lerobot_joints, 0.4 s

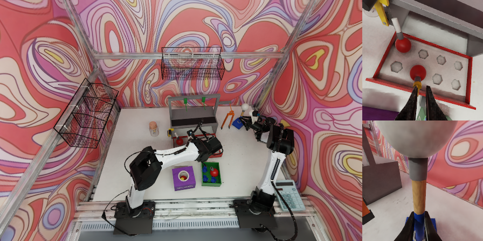R joints -23 141 78 57 -66 -6, 549 -374 83, 73 68 -5, 68 -73 1, 14. L joints -62 111 87 -49 -39 -79, 290 -12 128, 65 10 -76, 34 -93 16, 15. Camera -140 69 891, 64 -1 -77, -2 -100 -1
{"right_j1.pos": -23.3, "right_j2.pos": 140.8, "right_j3.pos": 78.2, "right_j4.pos": 56.6, "right_j5.pos": -65.8, "right_j6.pos": -6.3, "right_grip.pos": 14, "left_j1.pos": -62.2, "left_j2.pos": 110.6, "left_j3.pos": 86.5, "left_j4.pos": -49.1, "left_j5.pos": -38.7, "left_j6.pos": -79.1, "left_grip.pos": 15}

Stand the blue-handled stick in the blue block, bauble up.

{"right_j1.pos": -23.2, "right_j2.pos": 141.2, "right_j3.pos": 77.6, "right_j4.pos": 55.6, "right_j5.pos": -65.1, "right_j6.pos": -6.6, "right_grip.pos": 0, "left_j1.pos": -62.2, "left_j2.pos": 110.8, "left_j3.pos": 86.3, "left_j4.pos": -49.0, "left_j5.pos": -38.7, "left_j6.pos": -79.0, "left_grip.pos": 15}
